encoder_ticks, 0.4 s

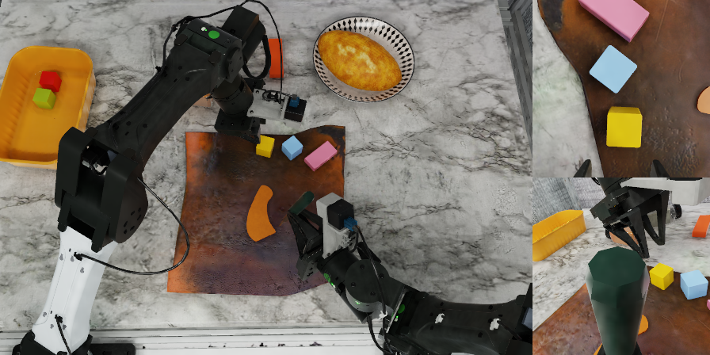R joints 60 78 6 61 25 20, 223 -61 118, 81 56 -19, 51 -82 -24, 12. L joints -30 139 129 -73 21 73, 395 0 80, -10 -36 -93, -97 25 1, 37. Camera 4 3 863, 36 -2 -93, -1 -100 2
2726,2940,2120,2739,2330,2272,12,1704,3634,3511,1212,2287,2876,37

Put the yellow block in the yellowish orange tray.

2726,2940,2120,2739,2330,2272,0,1696,3643,3478,1283,2287,2887,63
